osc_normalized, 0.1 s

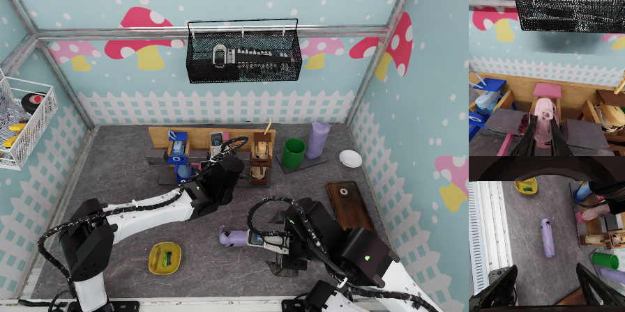R 122 -162 232, 36 49 -79, 93 -14 34, 91. L 404 -26 234, 97 7 -23, 8 -100 4, 18. Camera -116 -70 882, 61 0 -79, -1 -100 0

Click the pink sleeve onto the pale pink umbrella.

[0.000, 0.000, 0.000, 0.000, 0.000, 0.000, -0.90, 0.004, 0.001, -0.012, 0.003, 0.007, 0.004, 1.00]
